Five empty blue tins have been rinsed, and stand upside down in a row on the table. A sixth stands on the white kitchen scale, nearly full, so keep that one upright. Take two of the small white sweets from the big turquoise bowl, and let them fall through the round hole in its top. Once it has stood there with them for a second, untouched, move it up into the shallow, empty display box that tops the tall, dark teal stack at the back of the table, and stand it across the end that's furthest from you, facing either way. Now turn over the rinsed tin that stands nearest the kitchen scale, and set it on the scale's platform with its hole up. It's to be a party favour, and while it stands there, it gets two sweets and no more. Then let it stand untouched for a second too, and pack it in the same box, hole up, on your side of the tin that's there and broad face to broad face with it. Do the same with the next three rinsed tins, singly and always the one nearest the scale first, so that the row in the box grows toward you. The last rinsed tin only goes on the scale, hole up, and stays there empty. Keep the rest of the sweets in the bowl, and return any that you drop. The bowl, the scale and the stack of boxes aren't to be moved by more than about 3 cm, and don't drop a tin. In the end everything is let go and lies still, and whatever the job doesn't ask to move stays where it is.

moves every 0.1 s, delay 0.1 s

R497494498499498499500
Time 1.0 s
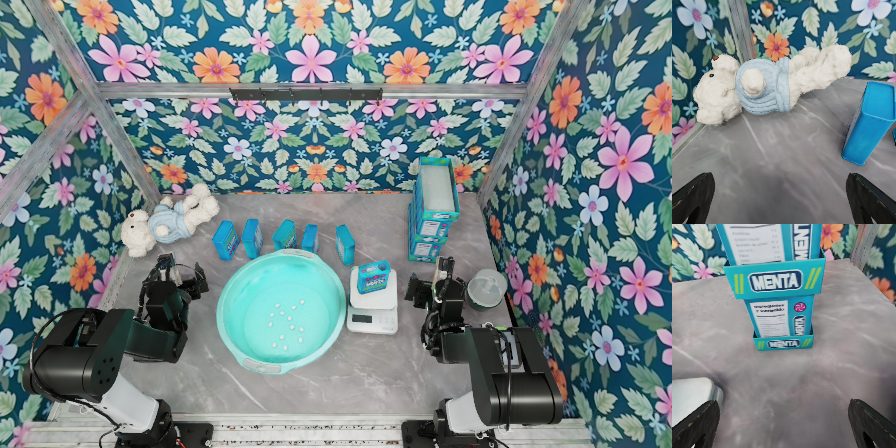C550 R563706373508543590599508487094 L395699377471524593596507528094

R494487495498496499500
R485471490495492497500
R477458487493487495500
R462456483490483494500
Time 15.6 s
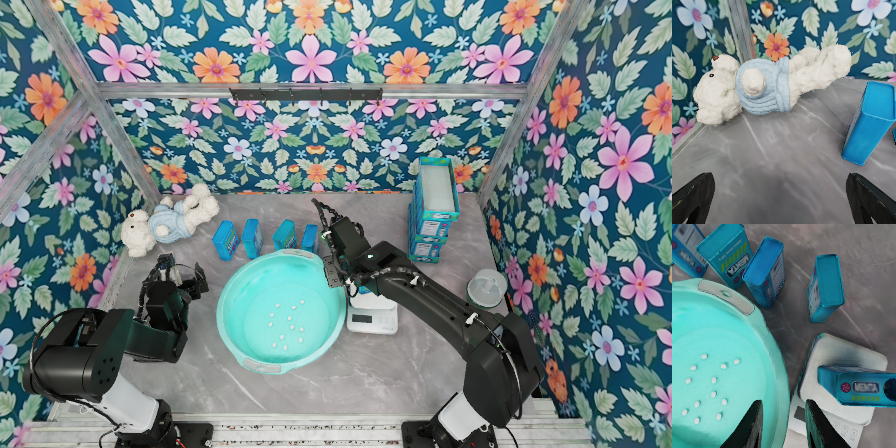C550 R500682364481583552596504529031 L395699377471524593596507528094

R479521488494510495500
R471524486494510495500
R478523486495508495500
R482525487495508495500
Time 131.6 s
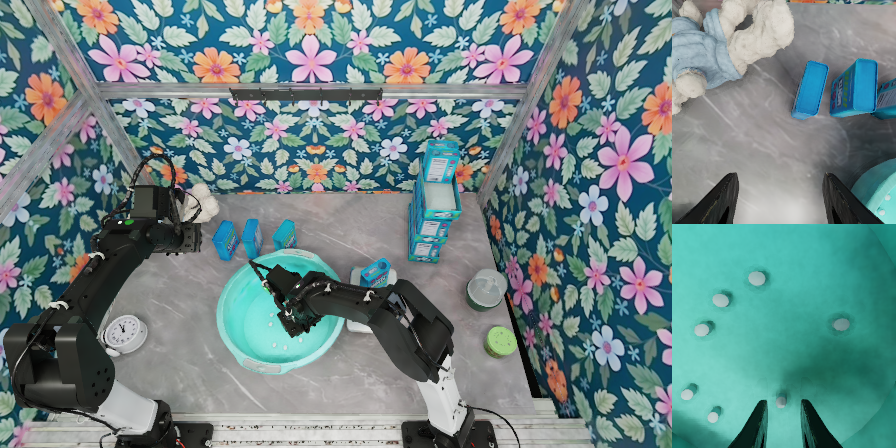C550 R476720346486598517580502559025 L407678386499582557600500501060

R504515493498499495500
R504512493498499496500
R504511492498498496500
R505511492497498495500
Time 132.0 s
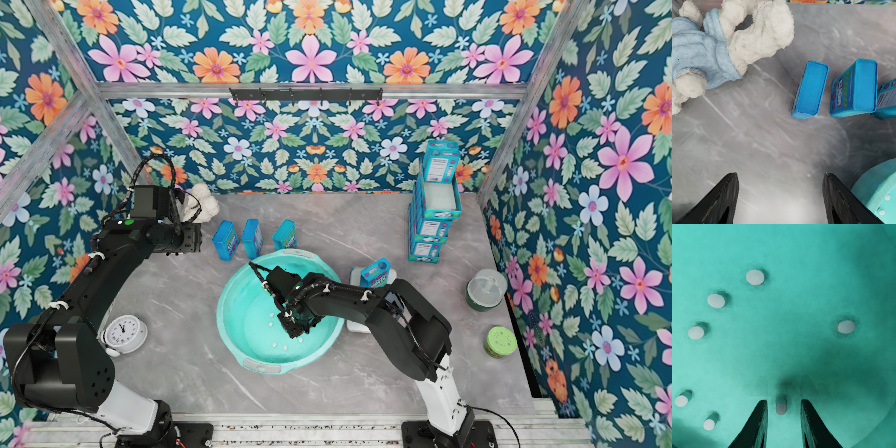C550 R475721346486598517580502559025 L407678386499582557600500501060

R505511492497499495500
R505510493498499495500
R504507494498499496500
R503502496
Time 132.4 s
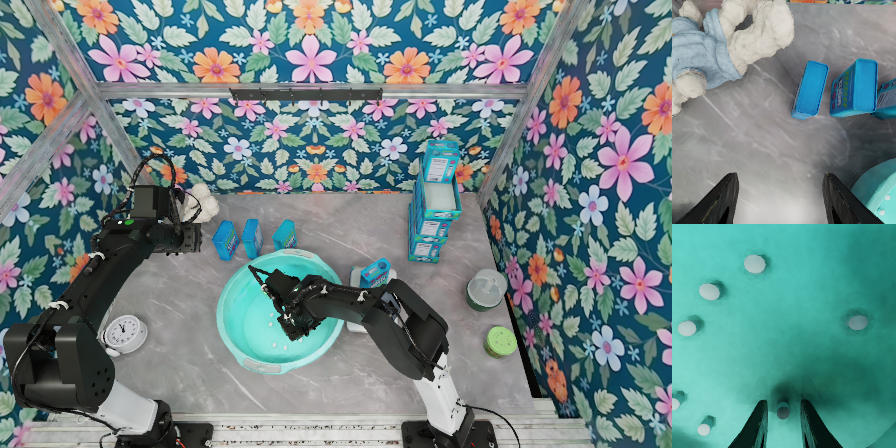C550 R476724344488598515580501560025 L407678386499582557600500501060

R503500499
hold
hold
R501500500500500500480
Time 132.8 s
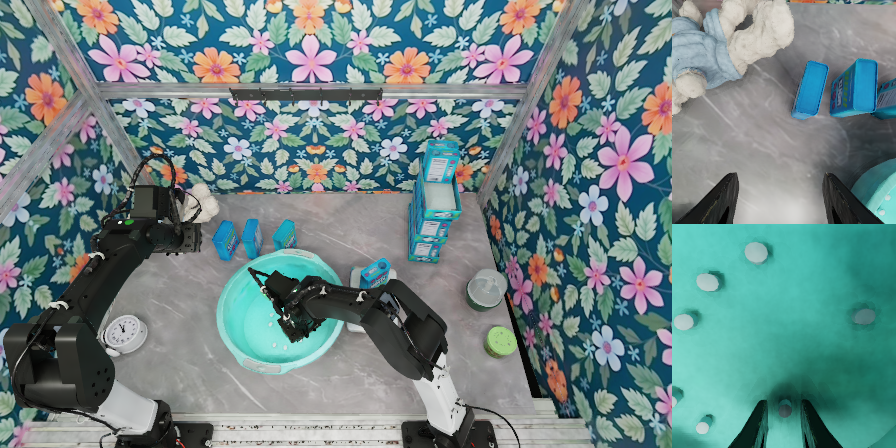C550 R476724344489598514580501560025 L407678386499582557600500501060

R501500500500500500480
R501500500500500500491
hold
R501494501501501501500
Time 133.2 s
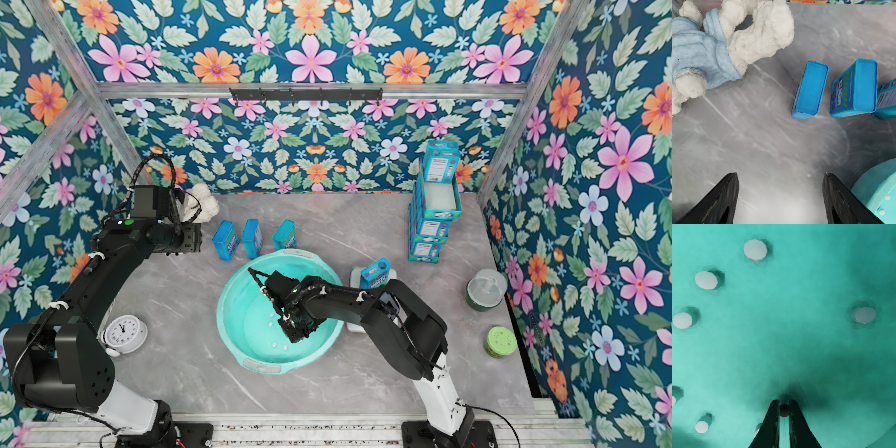C550 R476724344489598514580500560008 L407678386499582557600500501060

R501489501502502501500
R506472504505504503500
R510455508508506504500
R517435514511508506500
R521423519514510508500
R531424524514511508500
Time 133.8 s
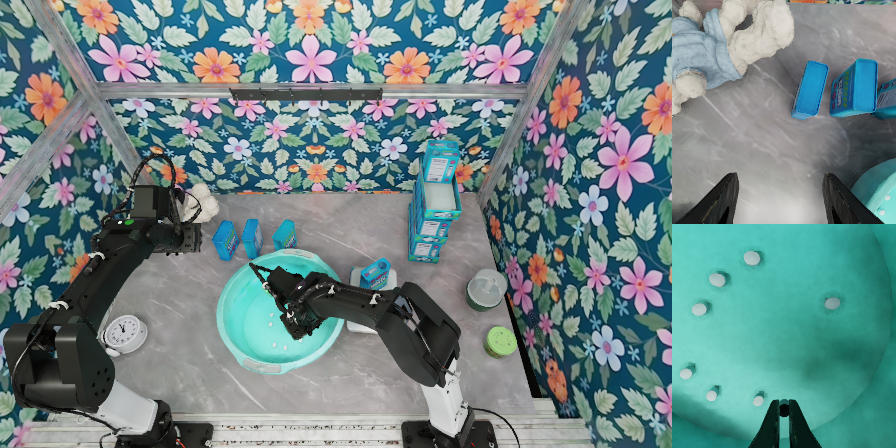C550 R480711344487597520582499558008 L407678386499582557600500501060

R539429528514512507500
R545437530513511507500
R548442530513510506500
R545453528512507505500
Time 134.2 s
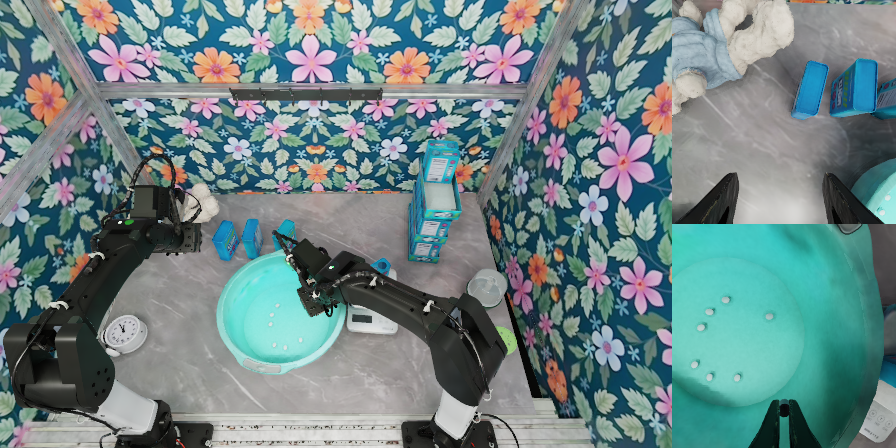C550 R490693352483593532588499548008 L407678386499582557600500501060

R541463525511505504500
R538471522511504504500
R526479516508502503500
R525479517509502504500
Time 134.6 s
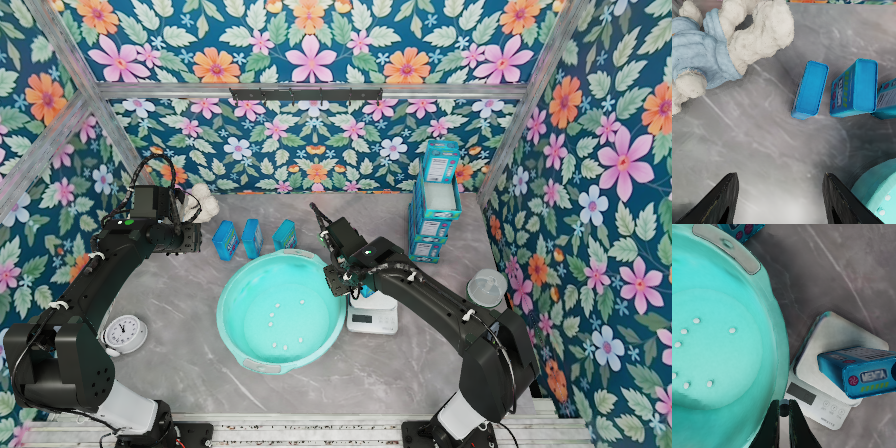C550 R504684360484590540591498541008 L407678386499582557600500501060

R525478521511502506500
R532478526512503507500
R523478522511502507500
R521481523512501507500
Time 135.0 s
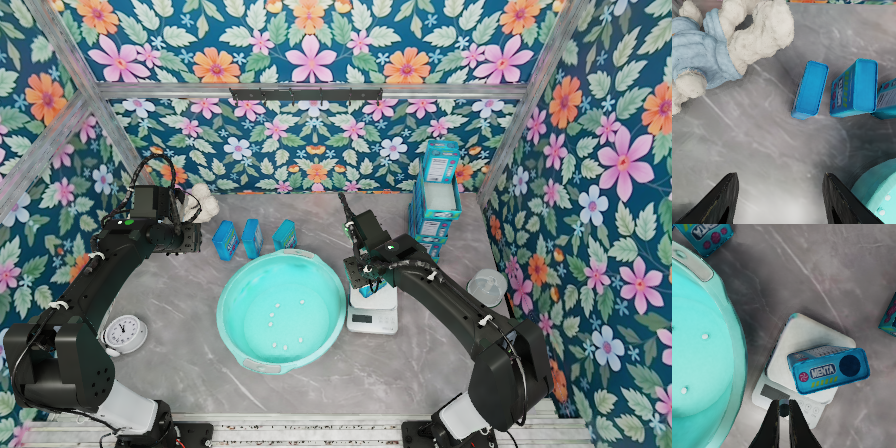C550 R516682365486588545594497535008 L407678386499582557600500501060

R520486523513500507500
R523489524513501507500
R518486522512500507500
R509488520513499506500
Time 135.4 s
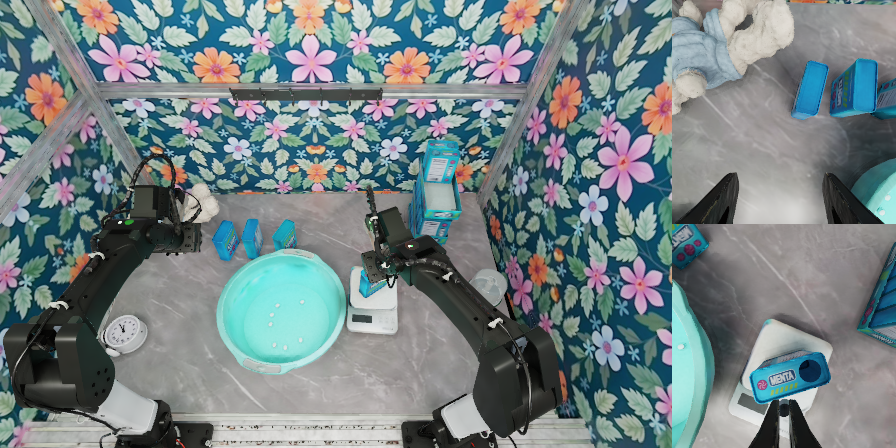C550 R525683369486586548595498531008 L407678386499582557600500501060

R504491518512498506500
R504494516511499506500
R504492516511499505500
R503489516511499505500
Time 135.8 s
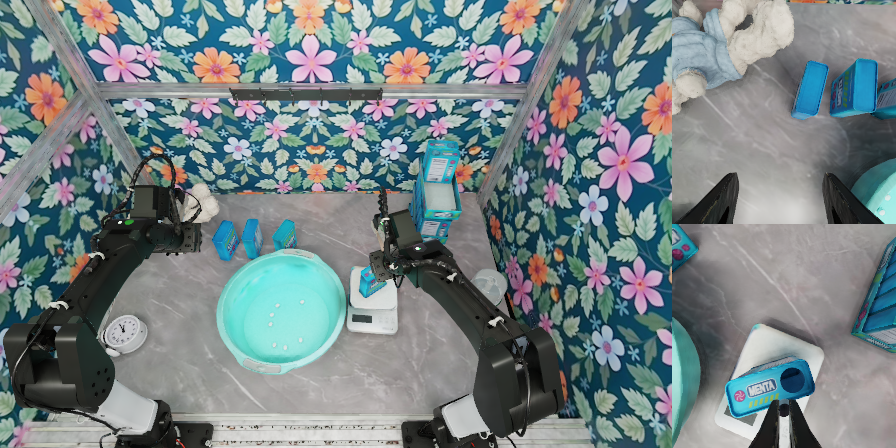C550 R529687372485585551595499531008 L407678386499582557600500501060

R500487513511499505500
R499488512510499505500
R498490511509499504500
R498490510509499504500
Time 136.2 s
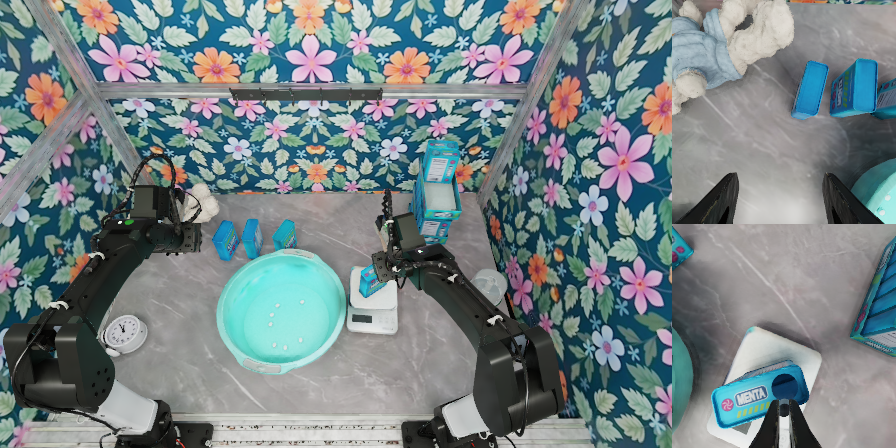C550 R530689373484584552595499531008 L407678386499582557600500501060

R498491510509500504500
R498490510508500504500
R498487510508500503500
R498484511508500504500
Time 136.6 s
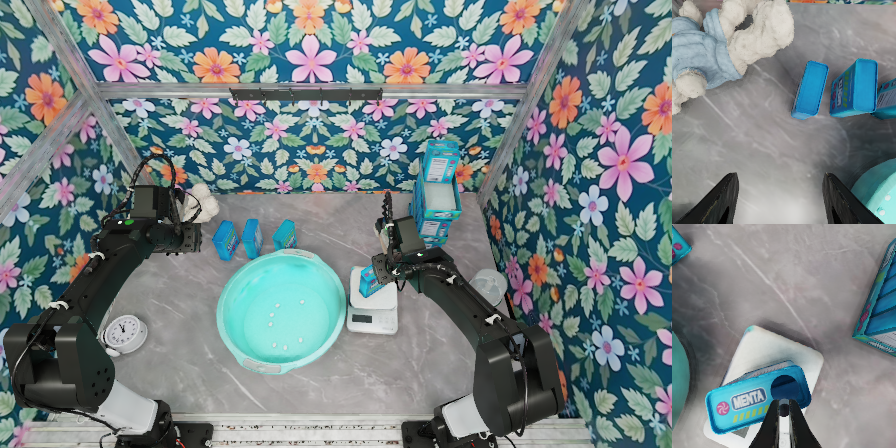C550 R530691373483583553595499532008 L407678386499582557600500501060

R498484510508500503500
R498485510508500503500
R498485510508500503500
R498486508507500503500
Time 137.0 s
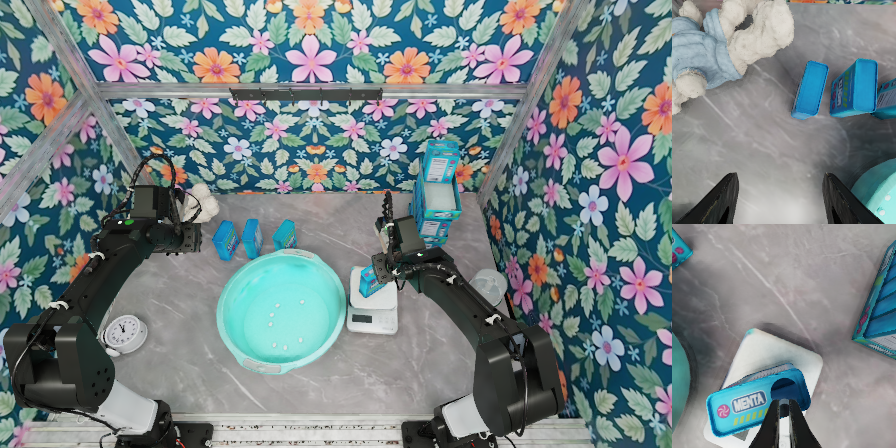C550 R529690374483582554595499531008 L407678386499582557600500501060

R499489505505500502500
R499493502503500502500
R500498500
hold
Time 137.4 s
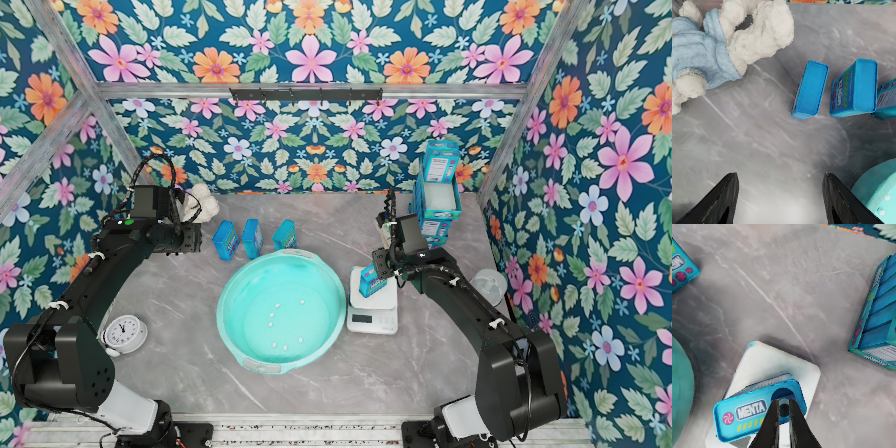C550 R529686376481579559595500531008 L407678386499582557600500501060

R500502499
hold
hold
hold
R500500499500500500516
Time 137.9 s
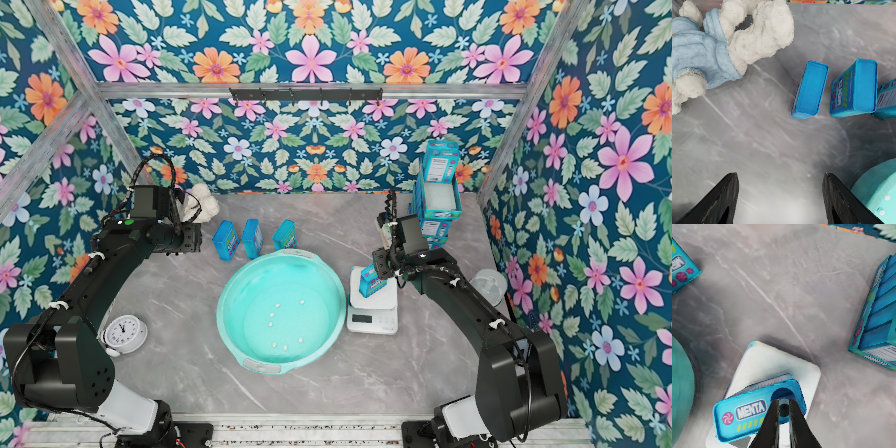C550 R529687376481579559595500531008 L407678386499582557600500501060

R500500499500500500516
R500500499499500500512
hold
R500496499
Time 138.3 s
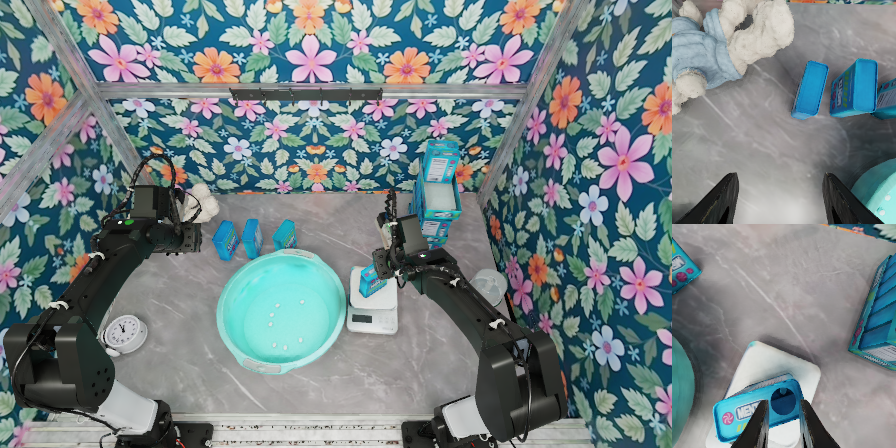C550 R529687376480578559595500531023 L407678386499582557600500501060

R500491499500500500500
R500486497503497501500
R499479496507495503500
R498481492513491506540
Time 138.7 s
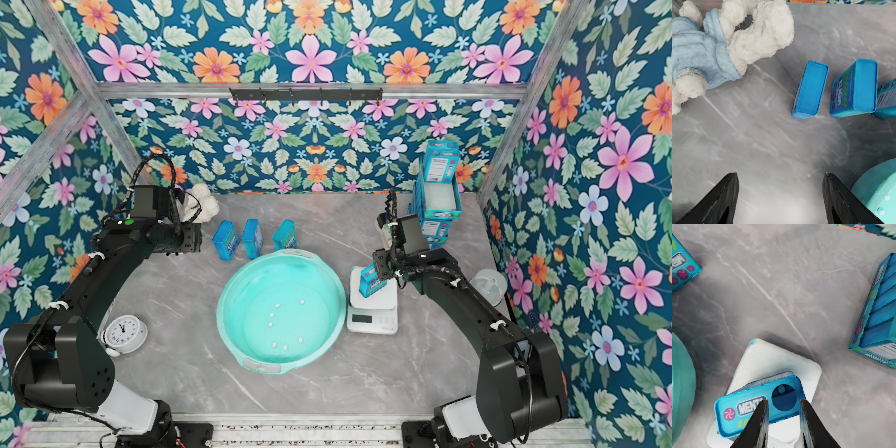C550 R529686375480578559595500532023 L407678386499582557600500501060

R498489489516488507540
R497498487519486508540
R494496491521484510531
R491493495523483510521
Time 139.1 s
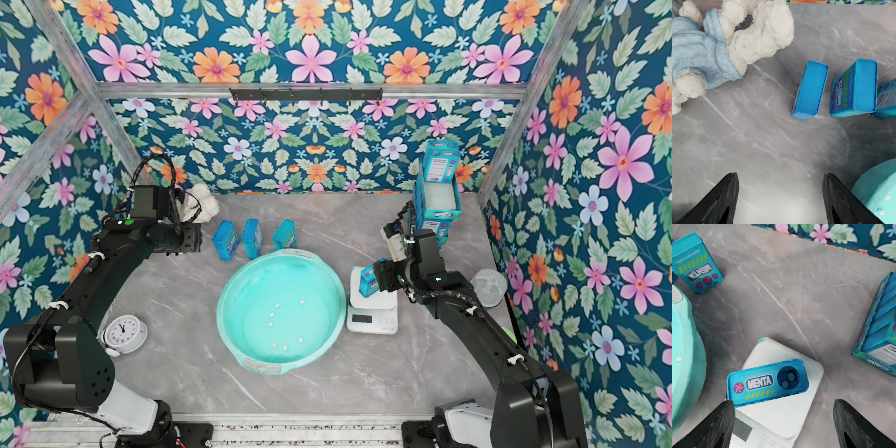C550 R531685369469569566591502541079 L407678386499582557600500501060

R489490499525483510507
R487492504521486508500
R488494507516489506500
R489493510513493504500
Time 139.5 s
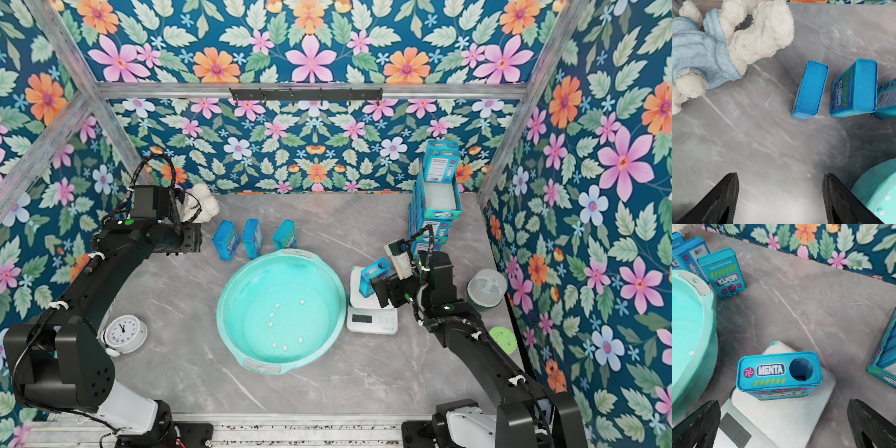C550 R529688366454553571585503553093 L407678386499582557600500501060

R492497510510495503500
R495502507506497502500
R495505506504497501500
R495505506503498500500
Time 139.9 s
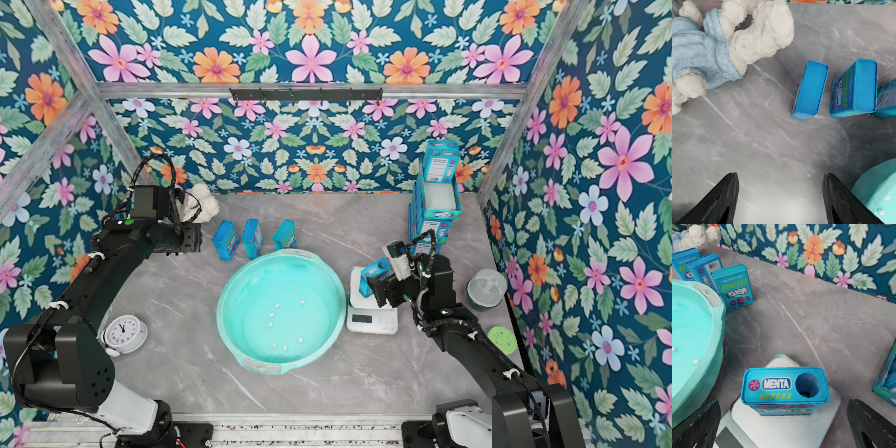C550 R527687367450547573583501556092 L407678386499582557600500501060

R495507506
R495507504
R496505503
R497504503
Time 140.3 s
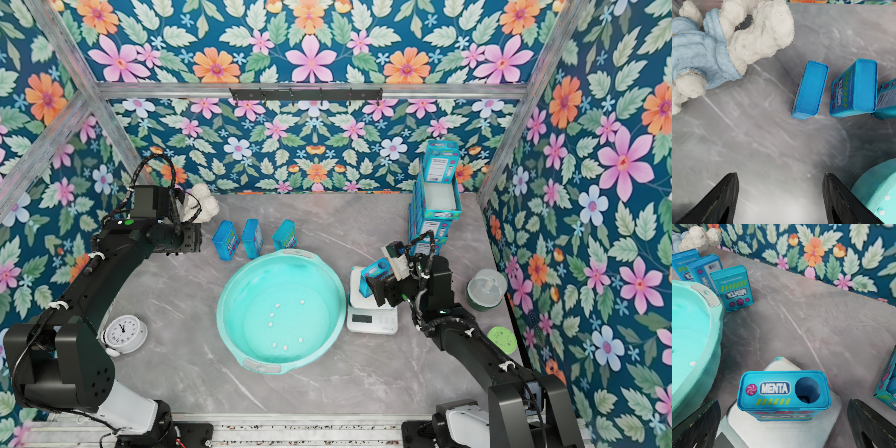C550 R527688368450546573583500556093 L407678386499582557600500501060

R497503502
R498504502
R498505501
R498505501
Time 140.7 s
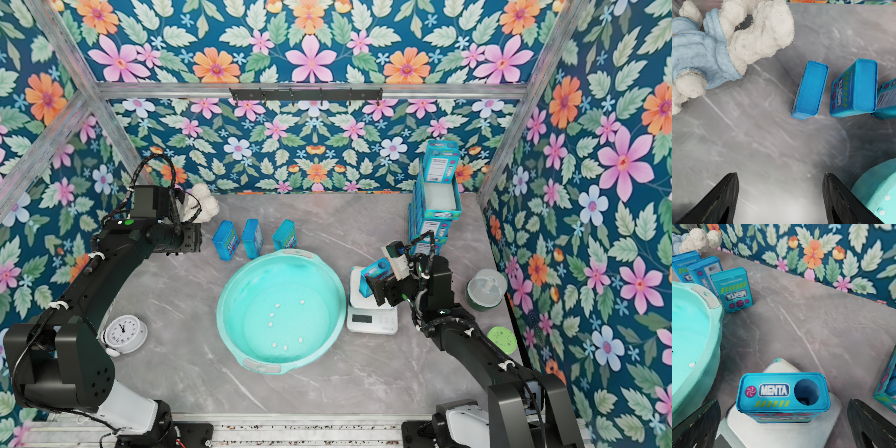C550 R527688368450545574583500556093 L407678386499582557600500501060

R498504501
R498502501
hold
hold
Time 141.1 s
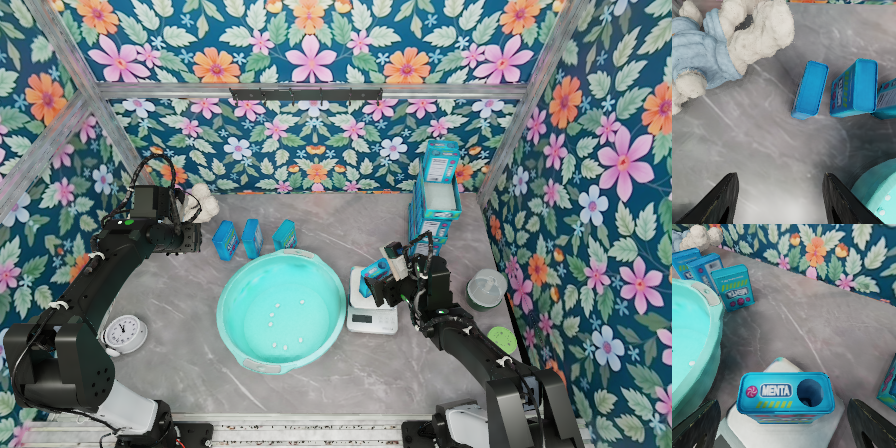C550 R526689369449546573582500557093 L407678386499582557600500501060

hold
hold
hold
R499504502
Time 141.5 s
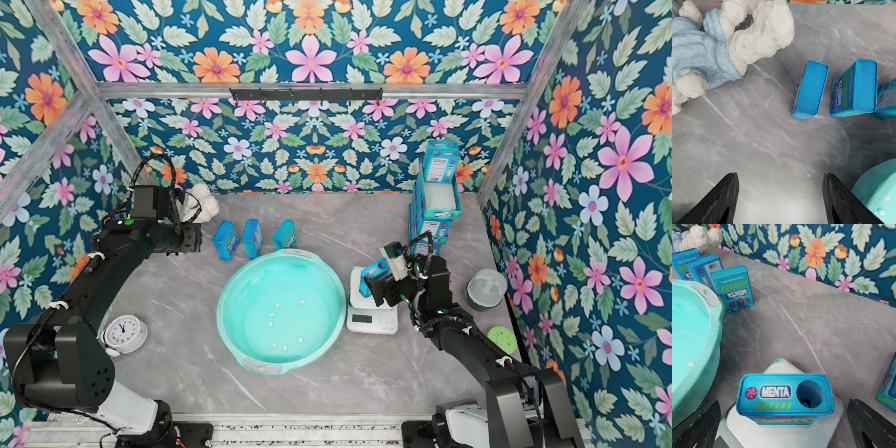C550 R526689369449545573582500557093 L407678386499582557600500501060

R498507504
R496515508
R494520510
R494520511
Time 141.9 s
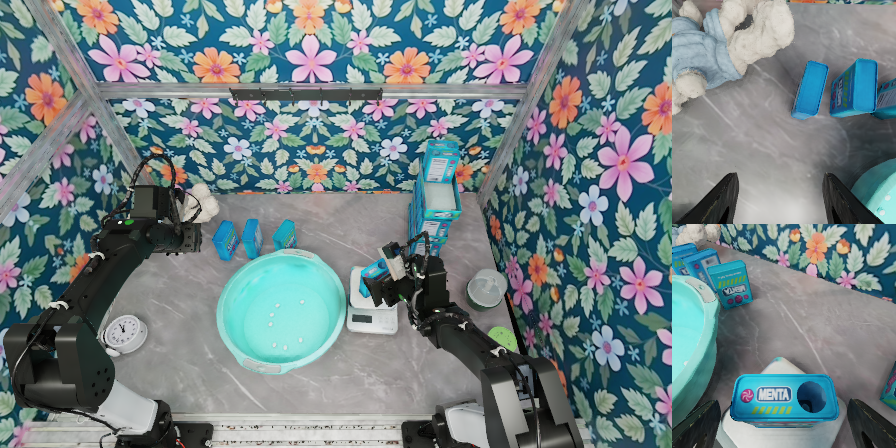C550 R526693370450547573582500557093 L407678386499582557600500501060

R494516511
R496506510504501502500
R497500508504502502500
R499496505503501502479
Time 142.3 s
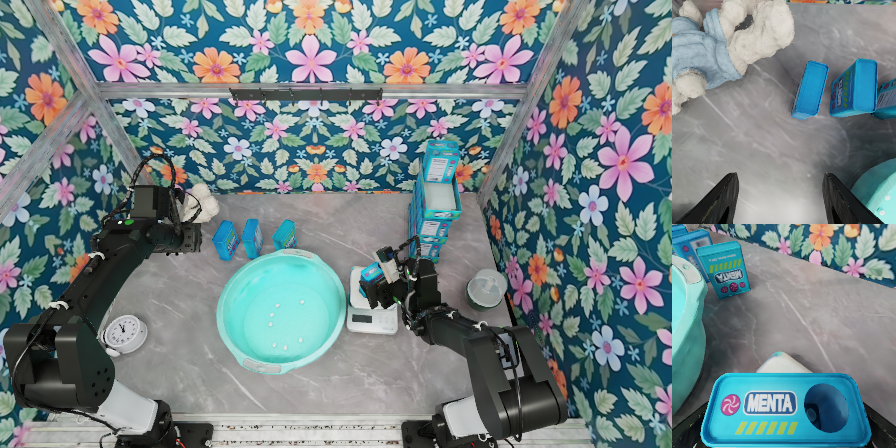C550 R524700372450548572582499558093 L407678386499582557600500501060

R499496503502501502479
R500498502501501502488
R500498501500501502493
R500493502501501502493 L505501503500502500500
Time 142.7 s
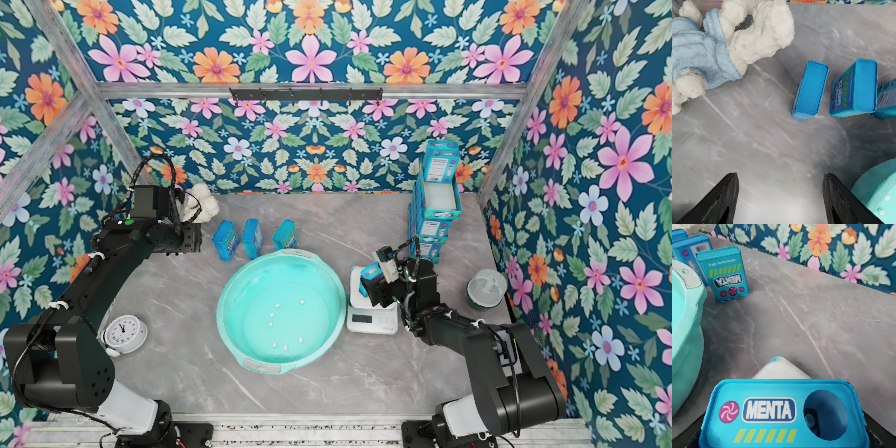C550 R524700373450546573582498557079 L407678386499582557600500501060

R500489502502502502493 L511501505499503500500
R501475504503504502490 L524502512498506501500
R502460505504506503490 L535503517498508501500
R502459505504505503490 L529502513498507501500
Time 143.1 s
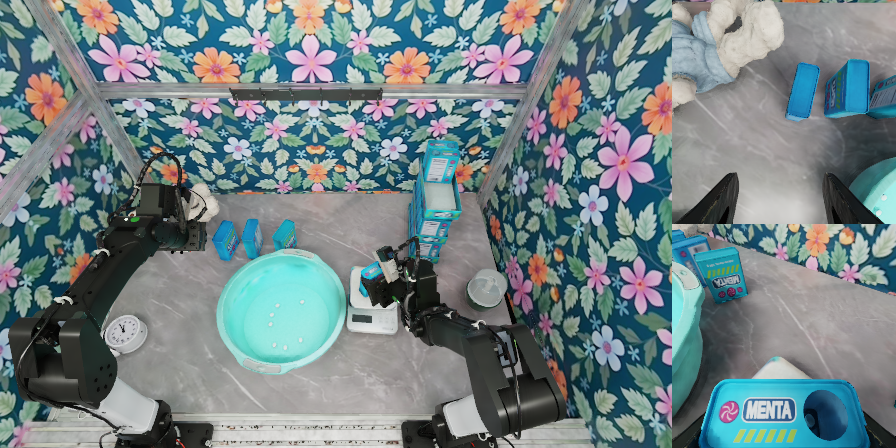C550 R524699373451546574583498556079 L411679388502583556600500497060

R504452508504507503504 L528504511497506501500
R507454507501509502500 L529504512496506501500
R509452505499511501490 L534505517496508502500
R508462504499509501490 L526506510496506501500
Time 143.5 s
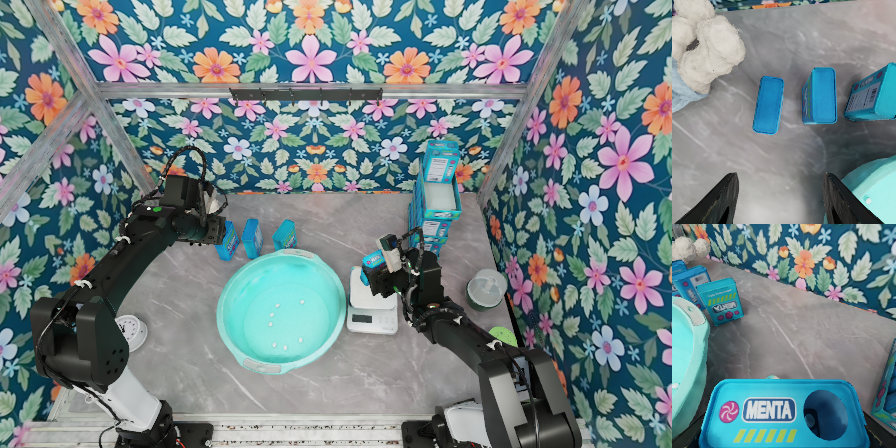C550 R525686375455542579586497551079 L422679393506584554599500488060

R512463504498510501490 L525507508496506502500
R516466504496511501504 L526507509496506502500
R519459505496513501500 L533507514496507502500
R517460504499511502490 L527508510496506502500
